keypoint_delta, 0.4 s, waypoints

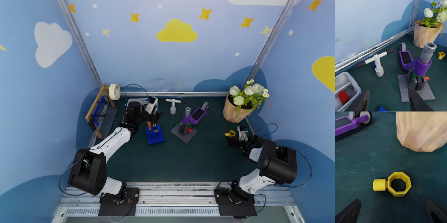R 458 824 480, -10 53 84, 99 2 11, 90. L -51 616 544, 66 27 70, 73 0 -69, 57. Camera 870, 0 76 65, 100 0 0

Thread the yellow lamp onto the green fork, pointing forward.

R499497501493497500501491508 L500501500503499496497498503
